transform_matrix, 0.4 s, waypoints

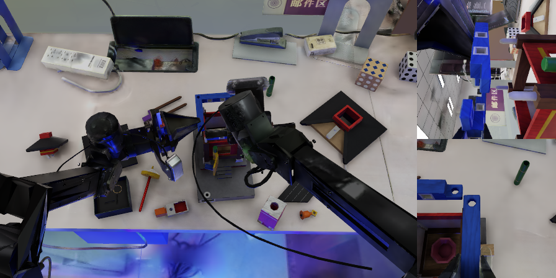R 418 -72 181, 71 4 -70, 7 -100 2, 14. L 418 33 175, 33 -95 -1, 0 1 -100, 14. Camera 0 -2 862, 48 1 -88, -1 -100 -1
right matrix: 0.697 0.072 0.714 0.418 0.065 -0.997 0.037 -0.072 0.714 0.020 -0.700 0.181; gripper: 0.014
left matrix: -0.945 -0.003 0.326 0.418 -0.326 0.009 -0.945 0.033 0.000 -1.000 -0.009 0.175; gripper: 0.014

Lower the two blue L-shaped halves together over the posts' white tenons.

right matrix: 0.708 0.075 0.702 0.418 0.072 -0.997 0.034 -0.073 0.702 0.026 -0.711 0.177; gripper: 0.000
left matrix: -0.945 -0.013 0.326 0.418 -0.326 0.027 -0.945 0.032 0.003 -1.000 -0.030 0.172; gripper: 0.000
